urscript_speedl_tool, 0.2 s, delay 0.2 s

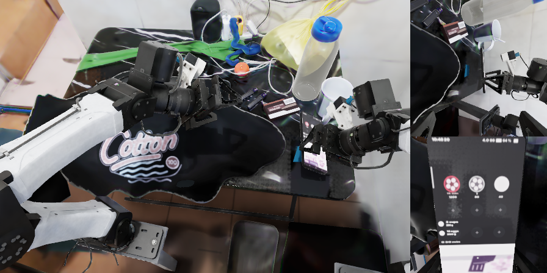R 215 651 322, -47 85 24, 85 50 -12, 73. L -4 520 370, 81 56 19, 58 -80 -12, 95. Camera 727, -8 86 50, 100 9 0

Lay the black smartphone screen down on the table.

speedl(in_tool([-0.002, -0.024, -0.024, 0.45, 0.07, 0.17]), a=5) # right
rq_move(89) # right
speedl(in_tool([-0.038, 0.013, 0.127, -0.47, -0.03, -0.17]), a=5) # left
rq_move(0) # left
